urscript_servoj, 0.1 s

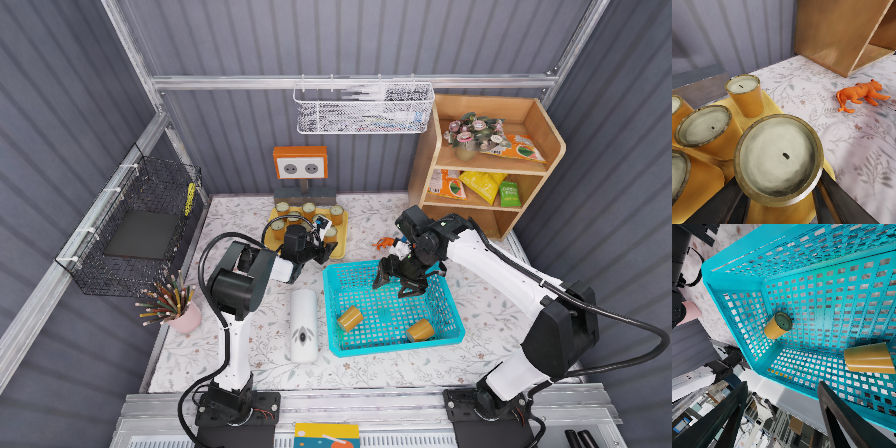R joints 31 93 81 -69 -27 39, 234 -72 172, -12 47 -88, -12 -88 -45, 72. L joints -18 122 57 37 22 9, 481 83 50, 67 -61 -42, -66 -75 2, 49. Camera -123 60 873, 63 0 -77, -2 -100 -1
servoj([0.5352, 1.6261, 1.4127, -1.2076, -0.4748, 0.6771]) # right
rq_move(51) # right
servoj([-0.3143, 2.1278, 1.0021, 0.6519, 0.3871, 0.1495]) # left
rq_move(115) # left

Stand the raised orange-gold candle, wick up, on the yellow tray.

servoj([0.6448, 1.6673, 1.4493, -1.2280, -0.3140, 0.9802]) # right
rq_move(52) # right
servoj([-0.3197, 2.2206, 1.0530, 0.7985, 0.3359, 0.1159]) # left
rq_move(236) # left
